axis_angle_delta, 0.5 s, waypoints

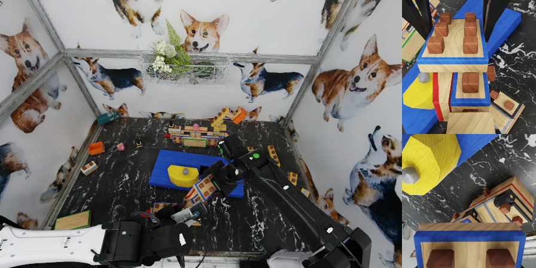R 234 -87 199, 9 52 -85, -70 -58 -43, 63. L 140 -14 220, 69 -41 -60, -70 -57 -42, 31. Camera -49 -51 803, 65 0 -76, 2 -100 2

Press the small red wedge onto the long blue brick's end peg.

right position: -2.1 1.3 1.0; rotation: 0.70 0.57 0.43 6.7; gripper: 2.2
left position: 1.0 -0.7 -0.5; rotation: -0.72 -0.43 0.55 0.8; gripper: 0.0
